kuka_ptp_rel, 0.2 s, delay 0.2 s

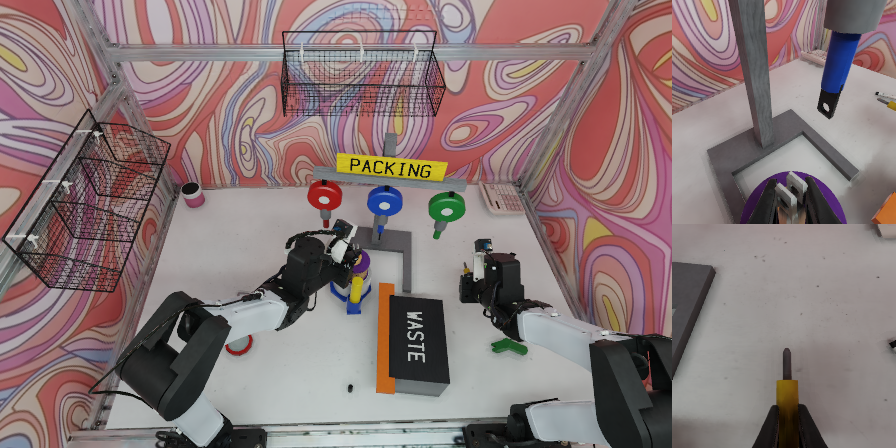R joints 7 78 28 9 6 5, 349 -276 77, 75 -1 -66, 0 -100 1, 13. L joints -35 94 45 31 8 1, 373 13 169, 69 -66 -32, -68 -73 4, 19. Camera -114 67 872, 63 -1 -78, -2 -100 0

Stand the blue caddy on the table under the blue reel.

R: GRIP(0.0)
L: PTP_REL {A1 0.57, A2 4.01, A3 1.84, A4 1.96, A5 2.27, A6 0.21}
L: GRIP(0.1)
